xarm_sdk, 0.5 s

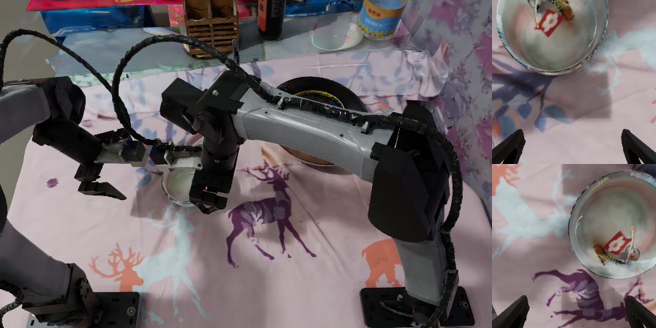R 206 71 121, -10 19 -98, 98 -16 -13, 93. L 258 252 78, -9 -49 -87, -98 18 0, 93. Camera -78 9 722, 49 -1 -87, -2 -100 0
right.set_servo_cartesian([206.4, 70.7, 120.5, -172.6, -9.7, 79.5])
right.set_gripper_position(850)
left.set_servo_cartesian([258.2, 252.5, 77.5, 180.0, -29.9, -100.3])
left.set_gripper_position(850)

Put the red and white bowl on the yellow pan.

right.set_servo_cartesian([222.1, 76.2, 146.7, -176.6, -13.8, 79.7])
left.set_servo_cartesian([259.5, 255.1, 81.5, 179.9, -28.9, -100.2])
left.set_gripper_position(848)
